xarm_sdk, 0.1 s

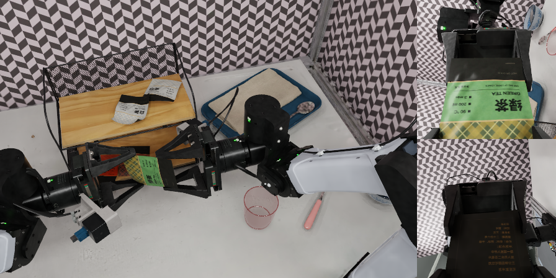R 256 -22 235, -1 100 -2, -21 -2 -98, 69. L 274 33 231, 10 -100 1, -18 -2 -98, 70. Camera -117 4 745, 63 -17 -76, -26 -96 0
right.set_servo_cartesian([256.1, -22.4, 234.8, -91.3, 11.9, 0.1])
right.set_gripper_position(637)
left.set_servo_cartesian([273.8, 33.0, 230.7, -89.7, -10.2, -174.6])
left.set_gripper_position(648)

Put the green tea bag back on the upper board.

right.set_servo_cartesian([256.2, -22.3, 235.0, -91.3, 12.0, 0.0])
right.set_gripper_position(848)
left.set_servo_cartesian([273.9, 33.0, 230.8, -89.7, -10.6, -174.6])
left.set_gripper_position(629)
